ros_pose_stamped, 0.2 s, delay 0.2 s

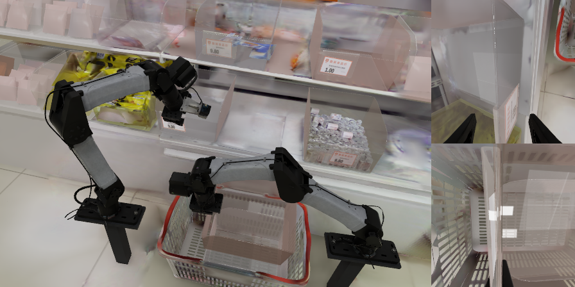R 85 85 265, 27 -9 -96, -8 -99 8, 3. L 274 215 522, 51 -14 -85, -84 12 -52, 59. Camera -555 11 1118, 76 8 -64, 14 -99 4
right_pose: {position: {x: 0.0854, y: 0.0854, z: 0.2648}, orientation: {x: 0.989, y: -0.032, z: 0.140, w: 0.043}}
right_gripper: {position: 0.0034}
left_pose: {position: {x: 0.2742, y: 0.2154, z: 0.5222}, orientation: {x: -0.624, y: 0.732, z: -0.226, w: 0.153}}
left_gripper: {position: 0.0594}

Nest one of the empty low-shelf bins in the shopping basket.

right_pose: {position: {x: 0.0803, y: 0.0852, z: 0.2346}, orientation: {x: 0.989, y: -0.032, z: 0.140, w: 0.046}}
right_gripper: {position: 0.0000}
left_pose: {position: {x: 0.2743, y: 0.2153, z: 0.5223}, orientation: {x: -0.624, y: 0.733, z: -0.226, w: 0.153}}
left_gripper: {position: 0.0601}
